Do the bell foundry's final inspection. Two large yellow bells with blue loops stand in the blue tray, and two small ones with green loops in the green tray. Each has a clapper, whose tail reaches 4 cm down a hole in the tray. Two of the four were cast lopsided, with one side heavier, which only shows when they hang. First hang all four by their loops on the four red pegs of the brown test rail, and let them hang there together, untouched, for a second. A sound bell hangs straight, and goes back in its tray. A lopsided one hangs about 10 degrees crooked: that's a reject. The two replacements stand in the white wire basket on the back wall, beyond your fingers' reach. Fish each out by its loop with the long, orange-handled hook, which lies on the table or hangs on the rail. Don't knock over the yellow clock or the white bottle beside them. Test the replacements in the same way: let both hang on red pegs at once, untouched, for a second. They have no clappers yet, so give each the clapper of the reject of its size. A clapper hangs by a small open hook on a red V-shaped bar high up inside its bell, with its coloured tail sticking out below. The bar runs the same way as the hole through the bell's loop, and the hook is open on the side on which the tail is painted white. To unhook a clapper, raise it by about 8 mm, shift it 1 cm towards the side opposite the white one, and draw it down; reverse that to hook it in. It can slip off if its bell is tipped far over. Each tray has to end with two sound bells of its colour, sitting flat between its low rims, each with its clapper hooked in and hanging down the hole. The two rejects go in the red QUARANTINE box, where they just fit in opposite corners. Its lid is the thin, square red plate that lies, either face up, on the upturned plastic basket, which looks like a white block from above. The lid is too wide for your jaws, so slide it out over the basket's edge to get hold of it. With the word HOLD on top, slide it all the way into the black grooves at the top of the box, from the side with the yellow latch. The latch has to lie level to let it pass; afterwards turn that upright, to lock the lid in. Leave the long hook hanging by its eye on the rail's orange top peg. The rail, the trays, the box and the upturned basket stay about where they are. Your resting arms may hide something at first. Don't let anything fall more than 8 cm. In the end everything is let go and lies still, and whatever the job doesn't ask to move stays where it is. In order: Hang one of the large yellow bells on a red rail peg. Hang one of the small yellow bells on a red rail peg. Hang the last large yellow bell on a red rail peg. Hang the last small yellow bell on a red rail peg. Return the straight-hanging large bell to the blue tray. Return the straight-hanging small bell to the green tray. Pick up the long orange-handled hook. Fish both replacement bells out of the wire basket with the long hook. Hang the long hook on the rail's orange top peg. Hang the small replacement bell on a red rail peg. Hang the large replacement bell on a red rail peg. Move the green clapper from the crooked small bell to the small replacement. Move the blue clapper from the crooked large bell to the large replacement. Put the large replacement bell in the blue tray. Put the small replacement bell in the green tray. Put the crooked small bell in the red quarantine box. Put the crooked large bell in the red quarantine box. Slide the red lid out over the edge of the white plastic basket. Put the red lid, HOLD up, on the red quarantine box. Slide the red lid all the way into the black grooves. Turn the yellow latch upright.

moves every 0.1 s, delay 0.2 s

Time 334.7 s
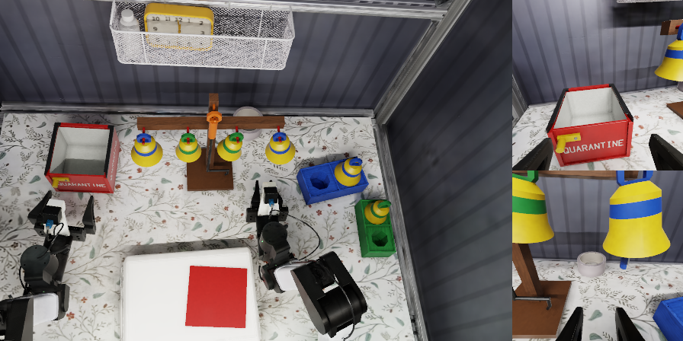C565 R541772369493506600600498507032 L422764350508499600600506492092

R507489500506498503500
R507492500505498502500
R508494500504499502500
R508495500504499502500
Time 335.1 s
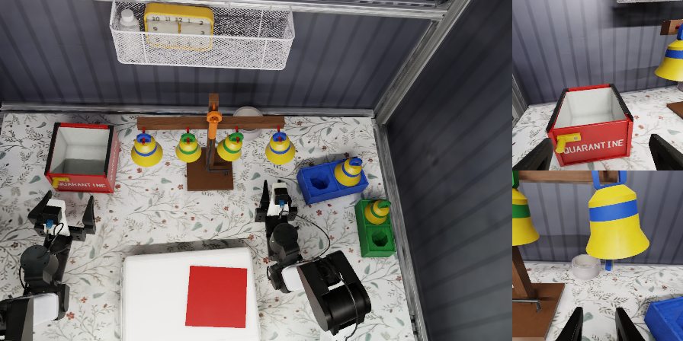C565 R544771369492504600600499508032 L422764350508499600600506492092

R507496500504499501500
R507495501504499501500
R505494500504499501500
R502493500504499501500
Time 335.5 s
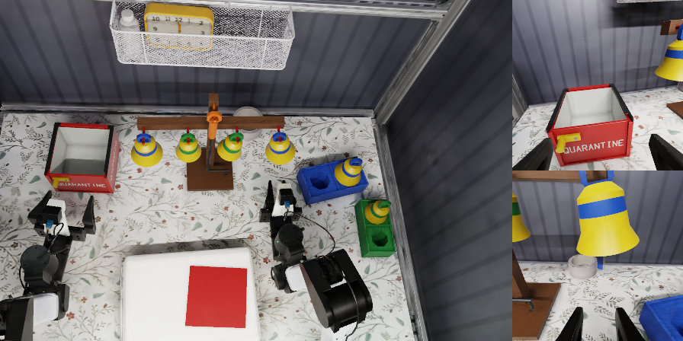C565 R547772369491504600600500509032 L422764350508499600600506492092

R500492500504499501500
R499493500503499501500
R500493500503500501500
R500493500503500501500
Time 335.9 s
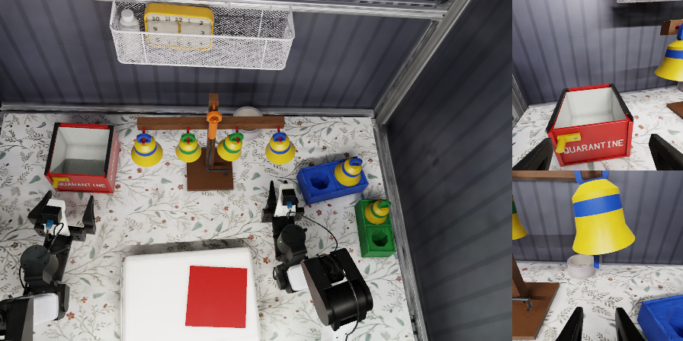C565 R548772369491503600600500509032 L422764350508499600600506492092

R501493500
R501495500
R500497500
hold
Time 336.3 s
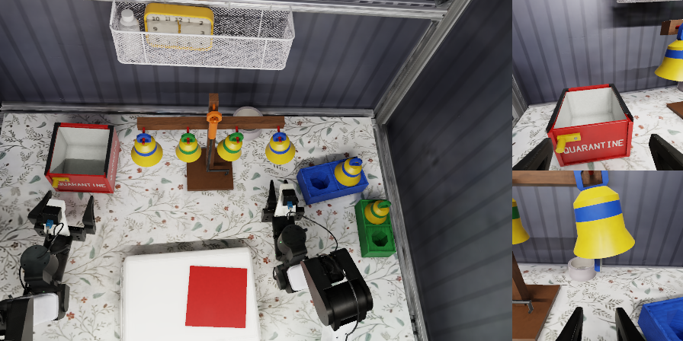C565 R548771369491501600600500509032 L422764350508499600600506492092

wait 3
R499500513
R498499525
R497499526
R497501526
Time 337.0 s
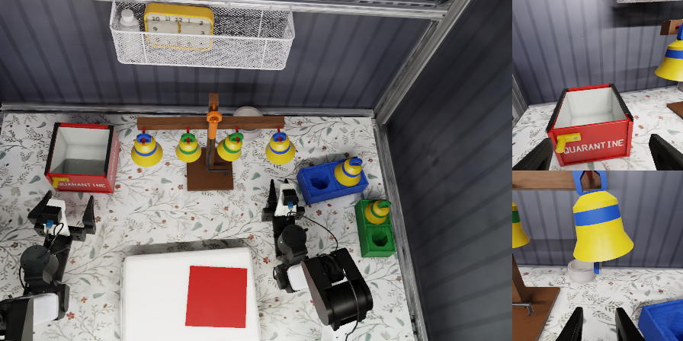C565 R547770371491499600600501509032 L422764350508499600600506492092

R497505522
R497506523497500499500
R498506521497500499500
R498506517
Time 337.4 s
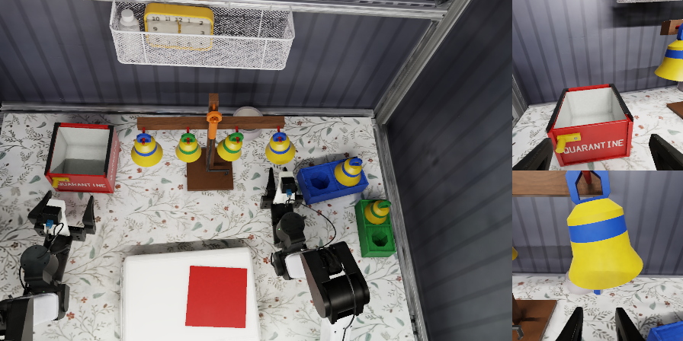C565 R547769379491498600600501509032 L422764350508499600600506492092

R498506515
R498505514
R498504513
R499504513
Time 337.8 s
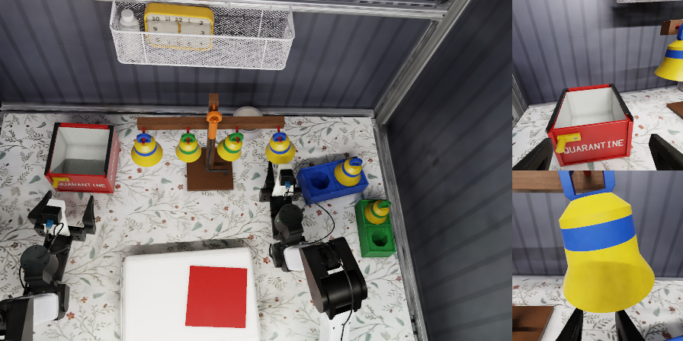C565 R546769383491499600600501509032 L422764350508499600600506492092

R499504513
R499504511
R499504508
R499504505
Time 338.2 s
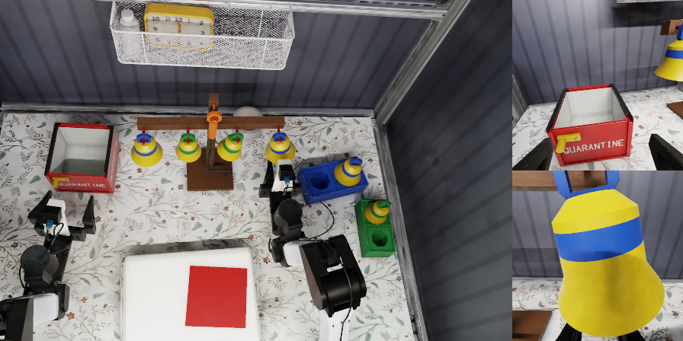C565 R546769385491499600600501509032 L422764350508499600600506492092

R499504505
R499504505
R499503504
R499502502
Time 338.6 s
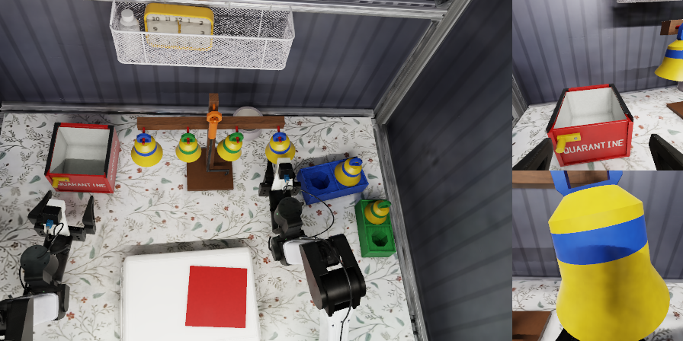C565 R546769386491500600600500509032 L422764350508499600600506492092

hold
hold
hold
hold
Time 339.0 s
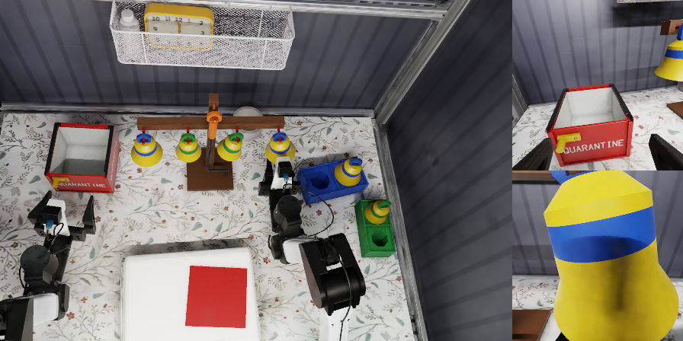C565 R546770387491501600600500509032 L422764350508499600600506492092

R500499500500500500468
R500500500500500500468
R500500500500500500487
R500500500500500500492
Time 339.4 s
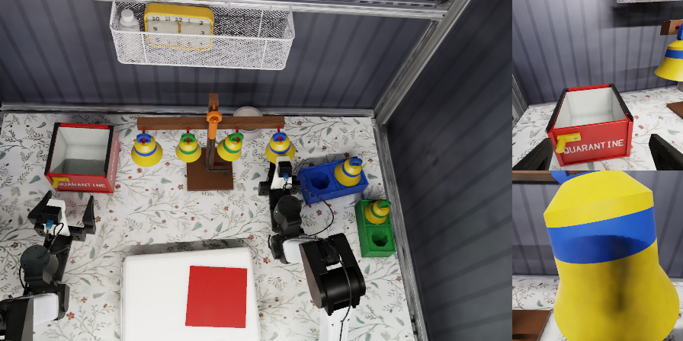C565 R546770387491501600600500509010 L422764350508499600600506492092

R500499500500500500492
R500499500500500500492
R500497500
R500494500
R500492500
R500489499
R500489499
R501490499
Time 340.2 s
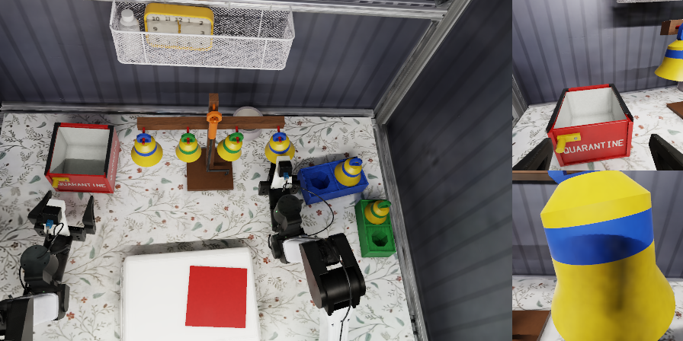C565 R546770387491501600600500509010 L422764350508499600600506492092

R498490499
R495490498
R493490498501499500492
R492490498
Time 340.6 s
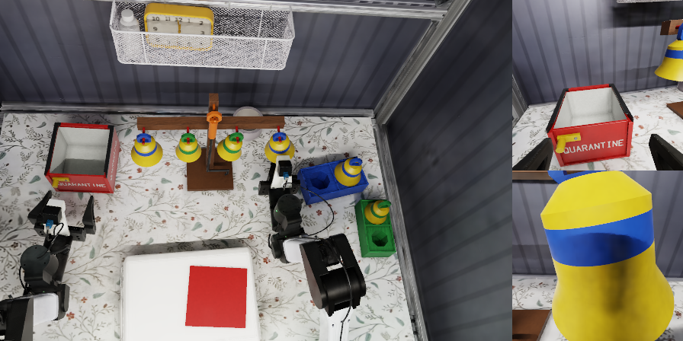C565 R546770387491502600600500509010 L422764350508499600600506492092

R490490498
R492490498
R494490498
R496490499
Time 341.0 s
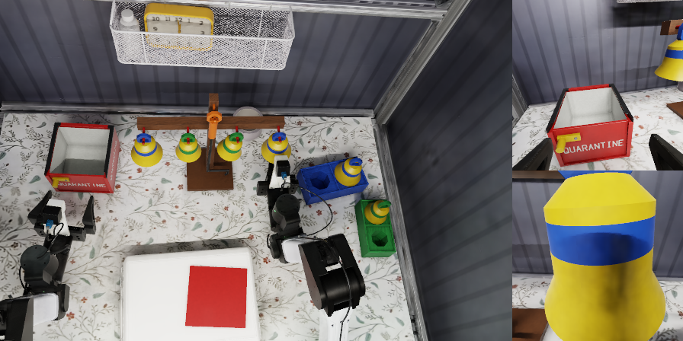C565 R544770387490502599599500510010 L422764350508499600600506492092

R497490499
R498490499
R498490499
R499490499
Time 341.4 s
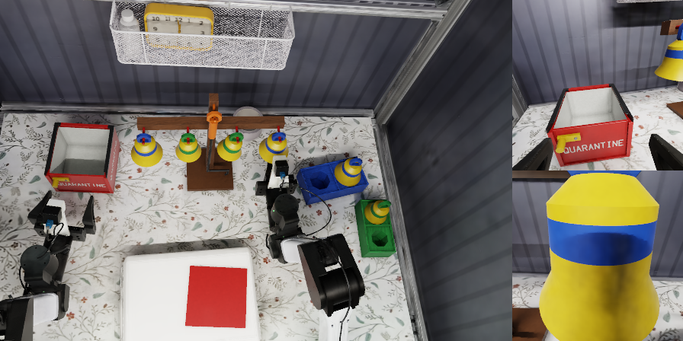C565 R543770387490503599599500510010 L422764350508499600600506492092

R499491499
R500493499
R501497500
R502499500
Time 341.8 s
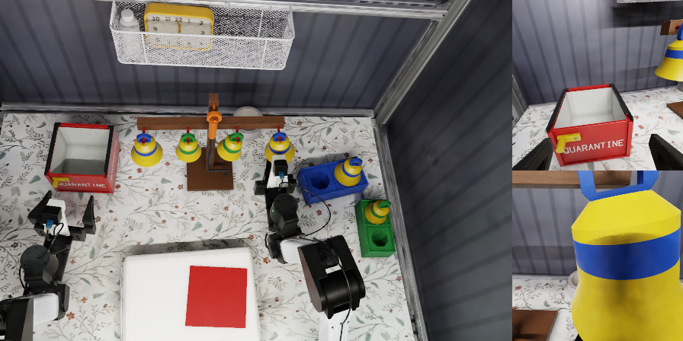C565 R542768386490502599599500510010 L422764350508499600600506492092

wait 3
R501504499500501500491 L500492497498499500500
R501510499498501500491 L500484495496499499500
R500515498497501500491 L499476492495498499500
R500520497496501500491 L497475492493497499500
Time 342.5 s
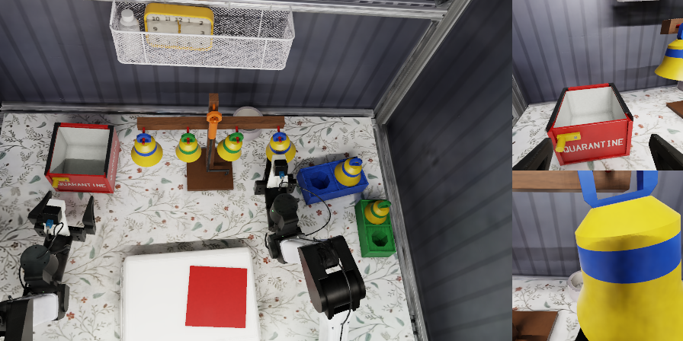C565 R542768386490501599599500510010 L422762349507500600600506493092

R501530496494501500491 L497482493490497499500
R504541495492501500491 L497486494488497499500
R504550494491500500491 L498488494487497499500
R505554493490500500491 L499487493487497498500
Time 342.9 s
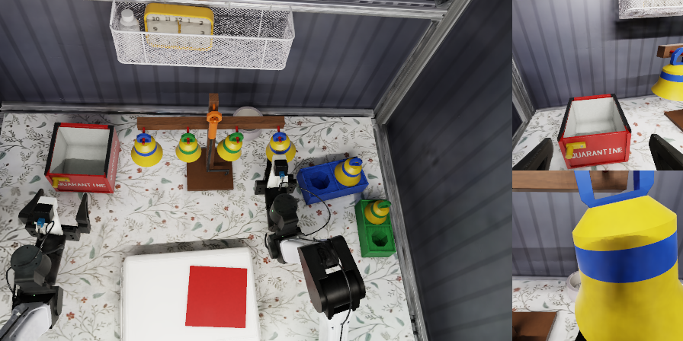C565 R543769386491502600600500509010 L421750346505501600600506495092

R504542495492500500491 L499485492487497498500
R503528496494500501491 L499483491487497498500
R499518482494500501491 L498481490486497498500
R496516468491499501491 L498480488486497498500
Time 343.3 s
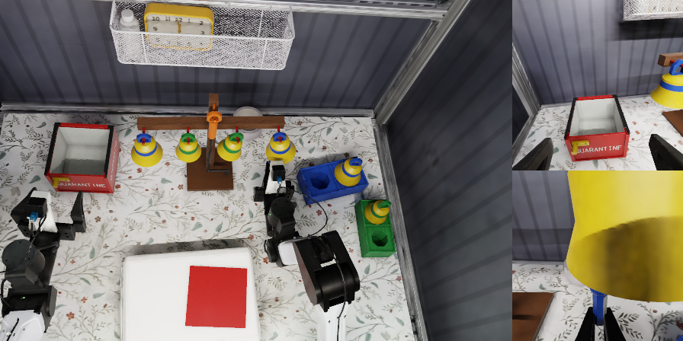C565 R543779385491508599600500509010 L420742344502509600600504498092

R491513458488499500491 L498480487486497498500
R483501457488499501491 L499481486486496498500
R486499469491500501491 L500489489488497498500
R482505473488501500491 L499487488488497498500
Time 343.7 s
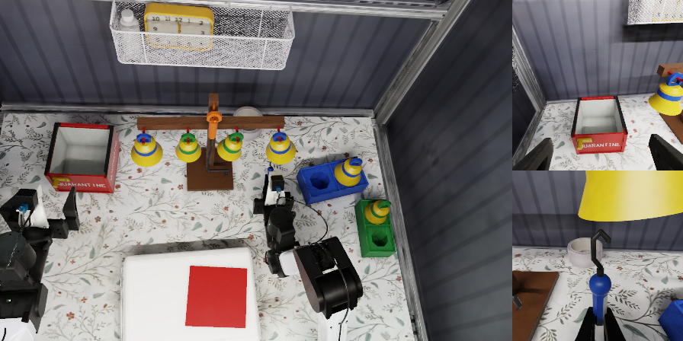C565 R541780375489517598599500511010 L419732341499517598600503500092

R479513475484502499491 L498483486487497498500
R482517478484502498491 L499483488490497498500
R478514479485502498491 L499479487492497498500
R477514482485503498491 L499484487490497498500
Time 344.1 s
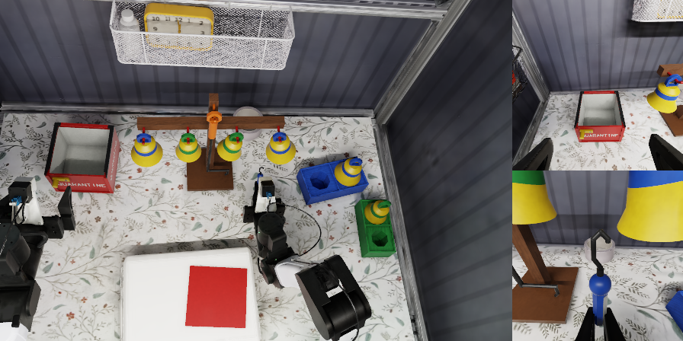C565 R532776367486523596599501514010 L419725338497526597600501503092

R479512485486503498491 L499487488491497498500
R472507487489502499491 L500491492494498499500
R471507489490503499491 L500503495494499499500
R466509490491503499491 L500507497495500499500
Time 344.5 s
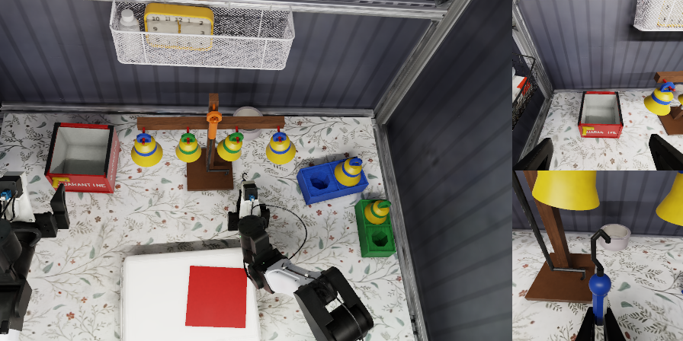C565 R523776362486533593599501514010 L419718335495530595600500505092

R475510492492503498491 L501502498
R476515494493504498491 L501498499
R475522496493505497491 L500497500
R466523497494504496491 L500496500
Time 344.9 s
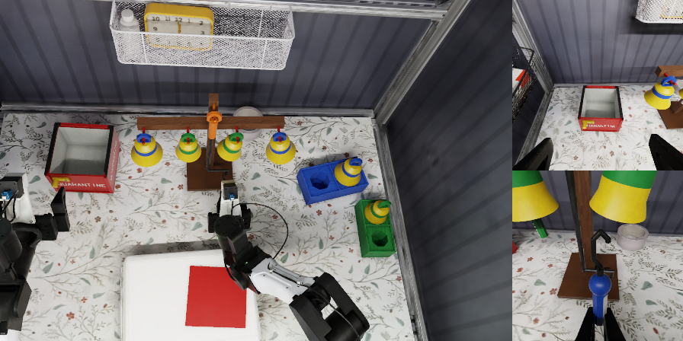C565 R511773360485535592599503515010 L419721335495534594600500505092

R472521496494503496491 L500496500
R474519498495503497491 L500498500
R474519499496504497491
R466520500497504497491
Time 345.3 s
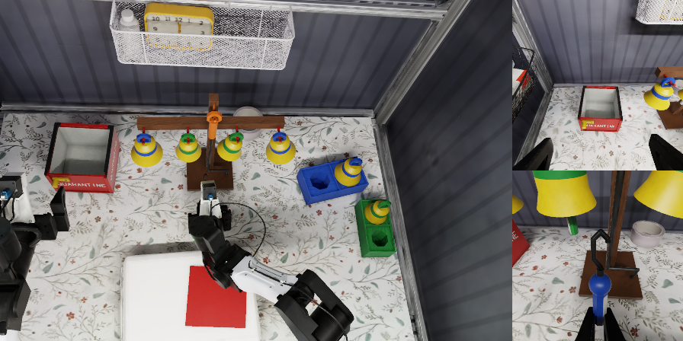C565 R499774359485537592599503515010 L419720335495534594600499506092

R472521497497503496491
R472523498497504496491
R473523500498505496491
R466523502500505497491
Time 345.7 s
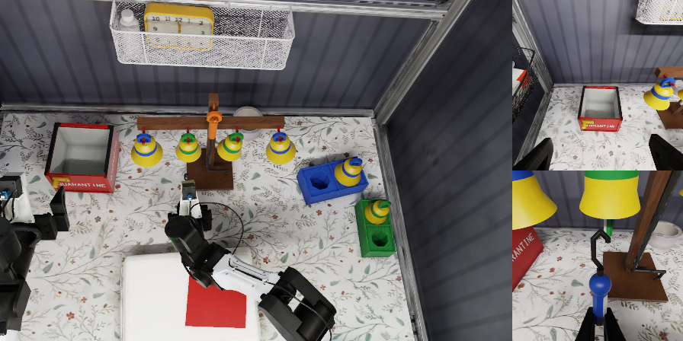C565 R488774358485537592599503515010 L419720334495534594600499506092

R463526500501504496491
R463528500502504496491
R469528502502504496491
R472528503503505496491
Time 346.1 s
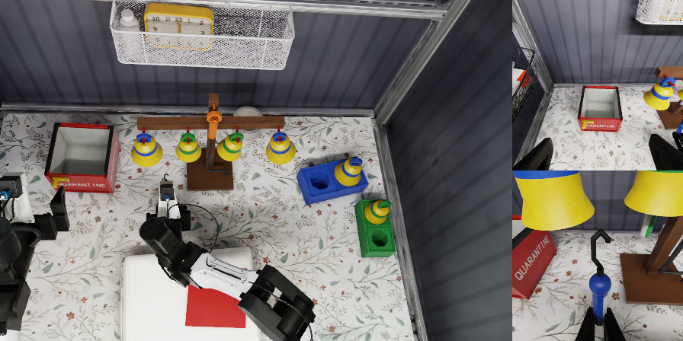C565 R473776359486533593599504514010 L419720334495534594600499506092

R473528504504505496491
R482524503502504496491
R493522500501503496491
R503517499500503496491
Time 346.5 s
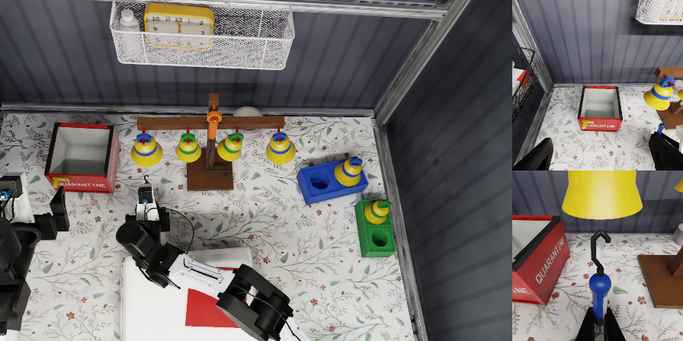C565 R462780359487529595599504512010 L419720334495534594600499506092

R505515501499503496491
R505516509500503496491
R505516517501503497491
R504516522501502497491
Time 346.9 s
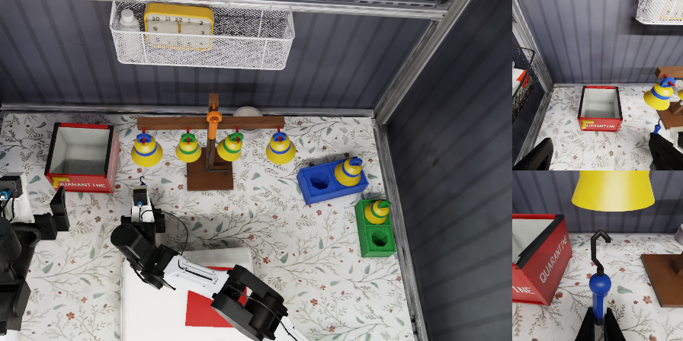C565 R462780359489528595599503511010 L419720334495534594600499506092

R505514525502502497491
R504512526
R500511524502500499491
R498512515
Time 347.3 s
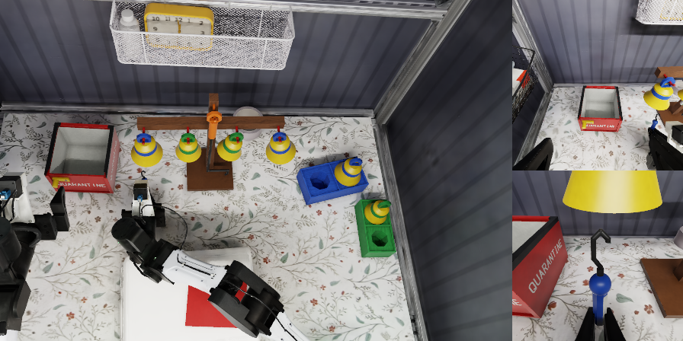C565 R463781366492525596600502508010 L419720334495534594600499506092

R497513513
R498514513500498498491
R496513514
R497515510
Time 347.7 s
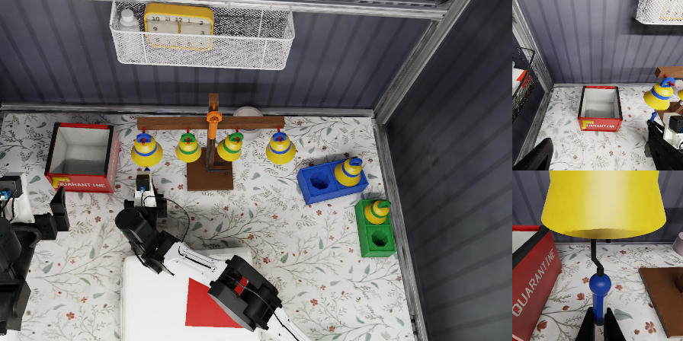C565 R463780371493523597600502507010 L419720334495534594600499506092

R499515510499498498491
R499515510
R498515511500498499491
R498515512
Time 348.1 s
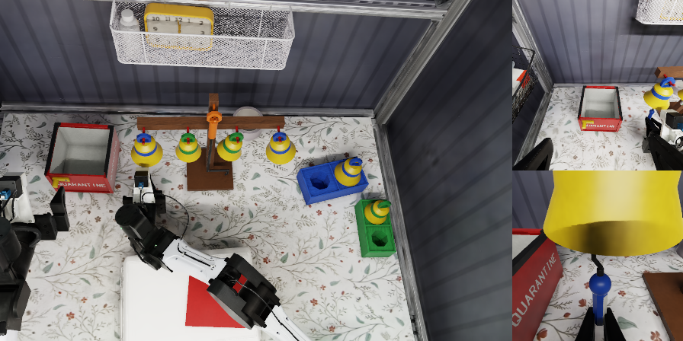C565 R462780373492522597600502508010 L419720335495534594600499506092

R499516510
R499515507
R498514504
R498514503
